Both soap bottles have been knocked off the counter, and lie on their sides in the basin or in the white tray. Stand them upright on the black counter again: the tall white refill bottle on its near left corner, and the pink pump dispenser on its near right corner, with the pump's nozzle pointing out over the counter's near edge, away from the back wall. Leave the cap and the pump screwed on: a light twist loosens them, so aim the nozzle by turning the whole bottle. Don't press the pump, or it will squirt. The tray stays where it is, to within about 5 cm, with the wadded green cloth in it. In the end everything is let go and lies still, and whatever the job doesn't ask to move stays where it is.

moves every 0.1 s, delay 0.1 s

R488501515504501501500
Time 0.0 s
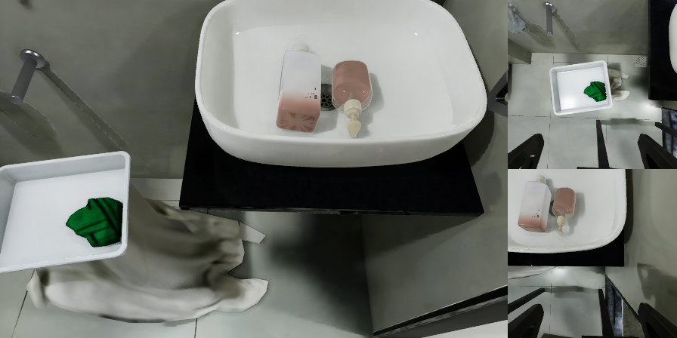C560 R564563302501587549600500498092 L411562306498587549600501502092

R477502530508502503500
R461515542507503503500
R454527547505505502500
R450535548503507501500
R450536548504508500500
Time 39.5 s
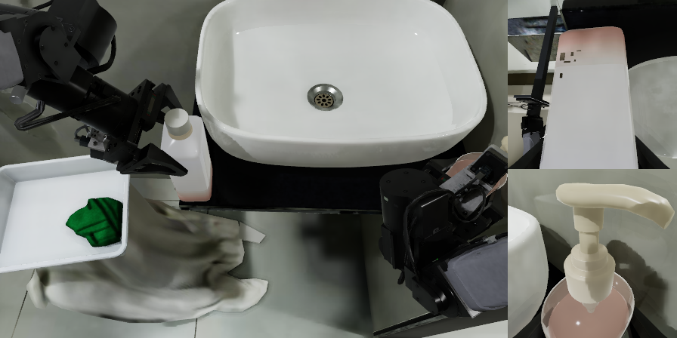C560 R583620315576516563564500423066 L475606317568573493508502600069

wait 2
R500504500 L500502501
R500507500 L499505501
R499510500 L499507502499500499490
R499513500 L499509501
R499514500 L500511499498501498490
R500513500 L501513498497501498490
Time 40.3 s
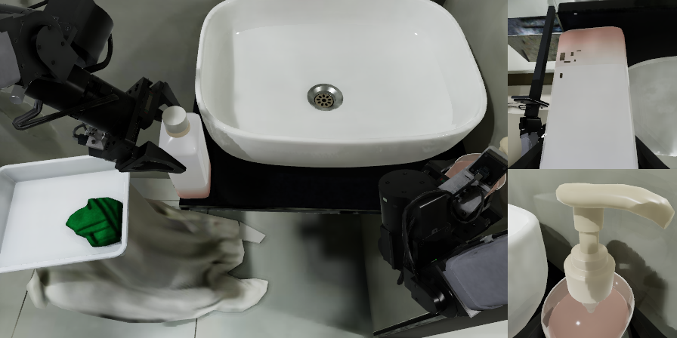C560 R583621315576516563564499423066 L474606319569573494507501600069

R500511500500499500490 L501513498497501498490
R500511500 L502512499497501498490
R500509499 L502511498497501498490
R499508500 L502511498497501499490
R499506500 L502511498497501499490
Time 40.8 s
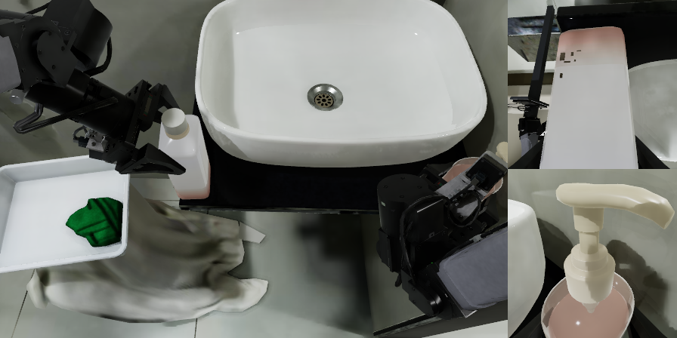C560 R583623315576516563564501423066 L473607319569572495506501600069

R500507500 L502510498497501499490
R500507500 L502510498497502499490
R500507500 L502509497497501499490
R499506500 L502507498
R499504500 L501502498
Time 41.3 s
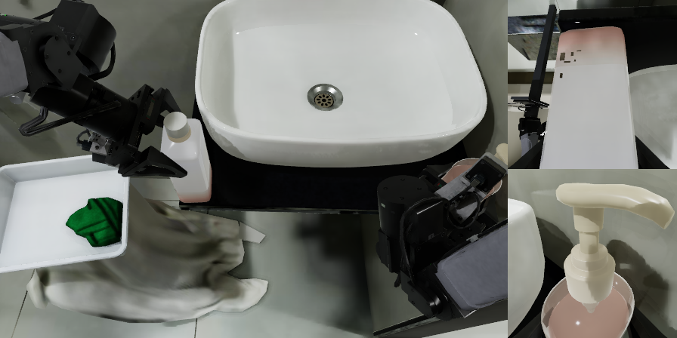C560 R583624315576516563564500423066 L474610318569572493506504600069

R499502501
hold
hold
hold
hold
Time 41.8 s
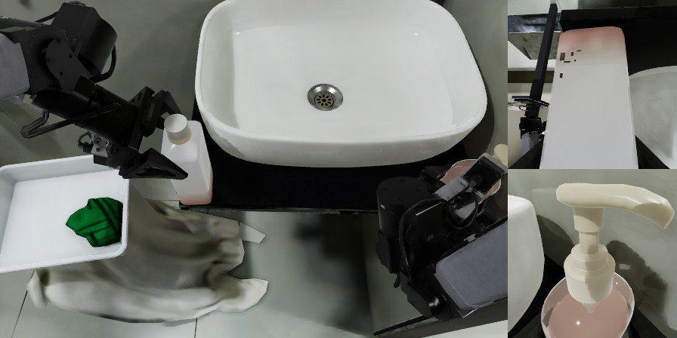C560 R583624315576516563564499423066 L474609318570571493507504600069

hold
hold
R500500500499500500518 L500500500500501500524
R500500500499500500518 L500500500500500500524
R500500500499500500514 L500500501500500500516
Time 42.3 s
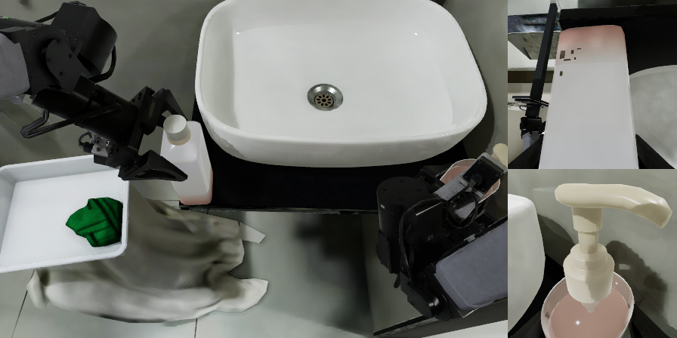C560 R583624315576516563564499423082 L474609318571570493508503600091

hold
hold
hold
R499502497498500499500 L495499498498500502500
R498502495498500499500 L490496495497500502500
R496501494498501499500 L487492495497500502500
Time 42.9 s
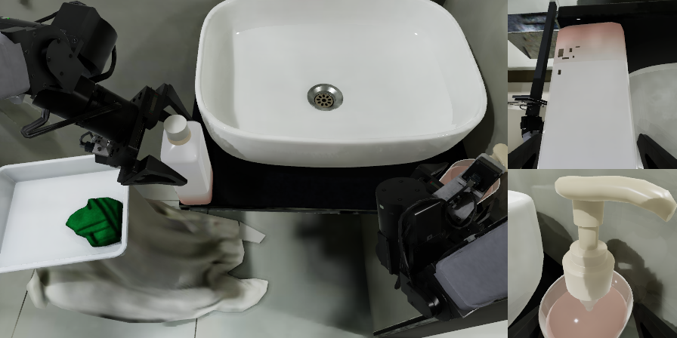C560 R583625315576516563564497423083 L474609318571570492508503600091

R495500492 L484488496496500502500
R494498491500501499500 L484485495497500502500
R494497492 L484484494496501501500
R494497491500501498500 L482484490495501501500
R494496490 L481481488494501501500
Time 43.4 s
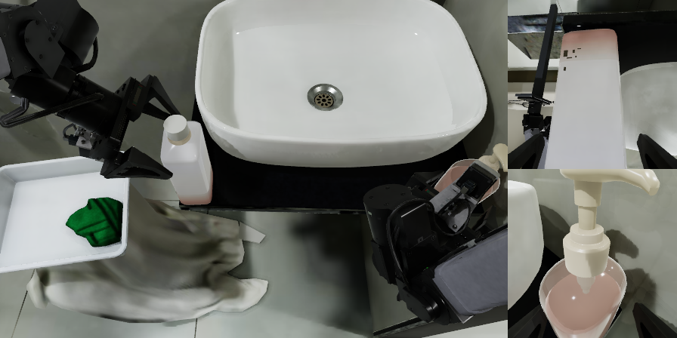C560 R581626312576518563565494424083 L469605319570571493507503600091

R494495489500502498500 L480478491496501501500
R494495488499502497500 L479476494497501500500
R494494486499502497500 L482477498499500500500
R496494484499502496500 L486482499500500500500
R496492485501502497500 L492489496
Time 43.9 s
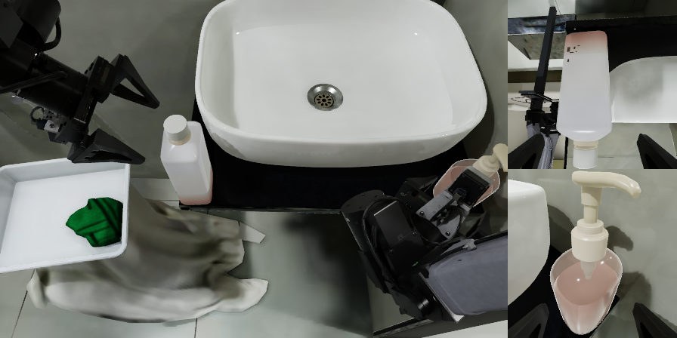C560 R577625309575519563565493424083 L461597321570571495506500600091

R495490487502502498500 L496494493497501500500
R494489490504501499500 L498496493496501500500
R494489491504501499500 L498497493496500500500
R496491492504501498500 L498497494496500500500
R495492495504501498500 L498497494497500500500
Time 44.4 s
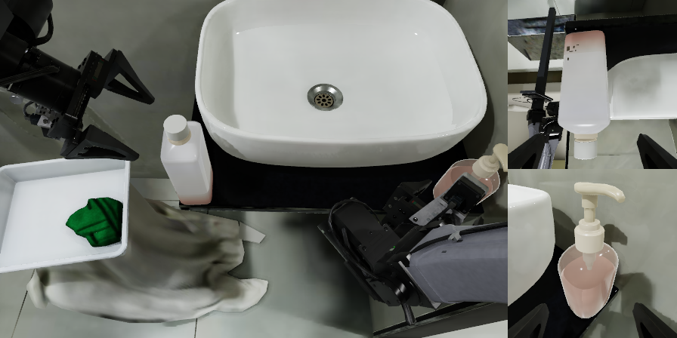C560 R574624307575519563565498424083 L460596321570571495507500600091

R496495497503500497500 L499497495
R497498497501500496500 L500498496
R499498498500500495500 L500498498
R499498499500499495500
R500498498499499494500
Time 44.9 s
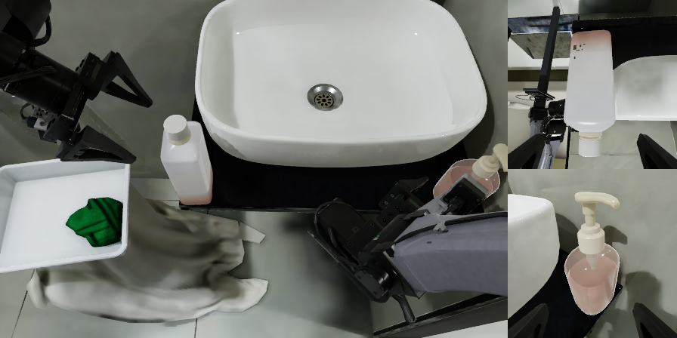C560 R572622307575519563564504423083 L460596320570571493508503600091

R500499498499499494500
R500498498499499494500
R500498498499499494500
R500499498499499495500
R501499498499500496500
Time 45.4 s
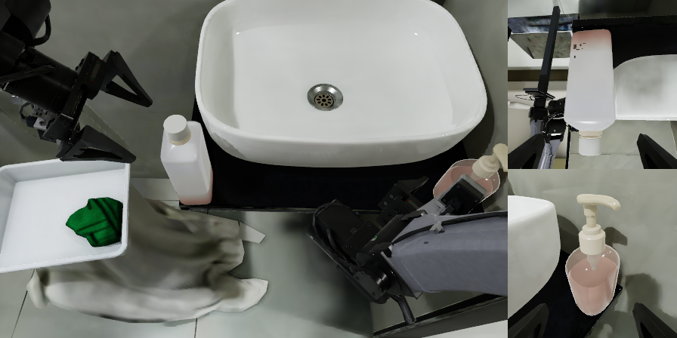C560 R572622306575517564564502423083 L460596320570571493508503600091

hold
hold
hold
hold
hold
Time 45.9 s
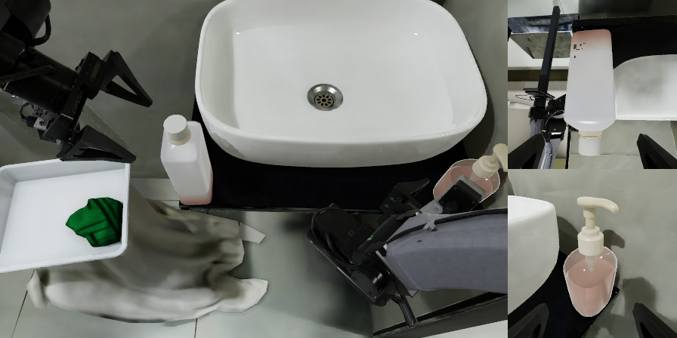C560 R572622306576515563564500423083 L460596320570571493508503600091

hold
hold
hold
hold
hold
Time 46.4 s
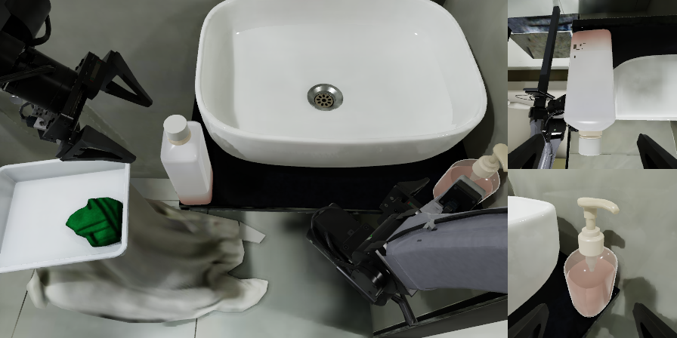C560 R572622306576515563564500423083 L460596320570571493508503600091

hold
hold
hold
hold
hold
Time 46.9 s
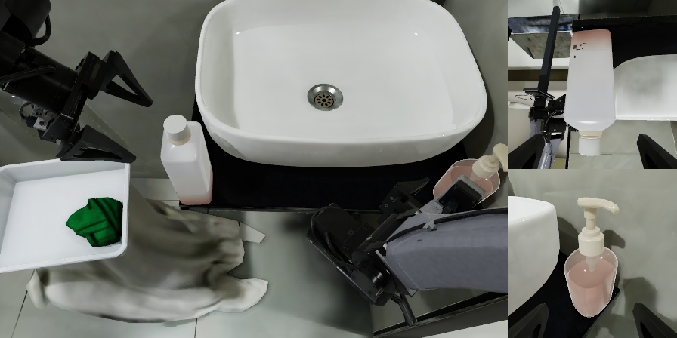C560 R572622306576515563564500423083 L460596320570571493508503600091

hold
hold
hold
hold
hold
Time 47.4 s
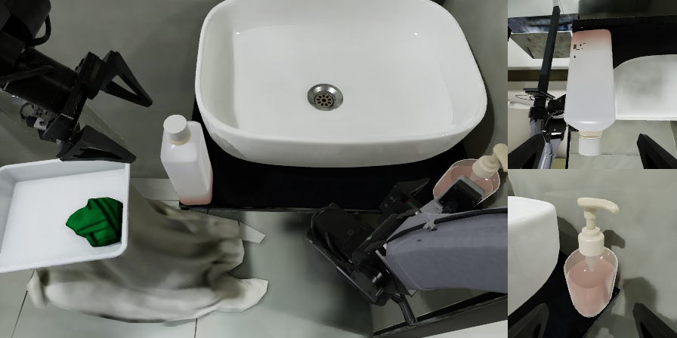C560 R572622306576515563564500423083 L460596320570571493508503600091

done
